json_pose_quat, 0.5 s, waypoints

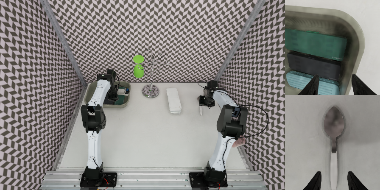R 480 -396 58, 31 -7 -95, -19 -98 1, 43. L 502 259 117, 22 -5 -97, -97 -11 -22, 52. Camera -117 57 897, 63 0 -77, 0 -100 0
{"right": {"position": [0.480, -0.396, 0.058], "rotation": [0.019, 0.982, -0.091, 0.162], "gripper": 0.043}, "left": {"position": [0.502, 0.259, 0.117], "rotation": [0.057, -0.738, 0.665, -0.100], "gripper": 0.052}}

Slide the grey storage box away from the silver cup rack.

{"right": {"gripper": 0.042}, "left": {"position": [0.478, 0.252, 0.104], "rotation": [0.040, -0.712, 0.698, -0.064], "gripper": 0.051}}
